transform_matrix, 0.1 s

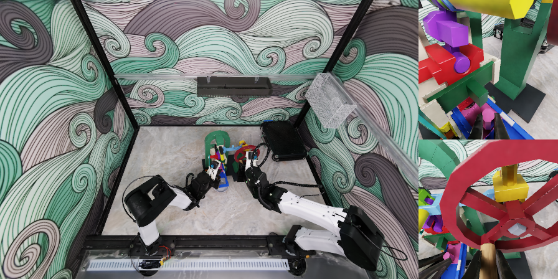R 315 -102 183, 92 19 -34, 14 -98 -17, 16. L 326 4 103, 79 -55 -27, -57 -82 0, 13. Camera -126 57 887, 64 0 -76, 0 -100 0
right matrix: 0.367 0.141 0.919 0.315 -0.104 -0.976 0.191 -0.102 0.924 -0.166 -0.344 0.183; gripper: 0.016
left matrix: 0.220 -0.574 0.789 0.326 -0.153 -0.819 -0.553 0.004 0.963 0.000 -0.268 0.103; gripper: 0.013

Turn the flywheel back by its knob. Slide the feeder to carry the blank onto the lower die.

right matrix: 0.334 0.161 0.929 0.315 -0.162 -0.961 0.224 -0.104 0.929 -0.226 -0.295 0.220; gripper: 0.012
left matrix: 0.219 -0.574 0.789 0.326 -0.153 -0.819 -0.553 0.004 0.964 0.000 -0.267 0.104; gripper: 0.010
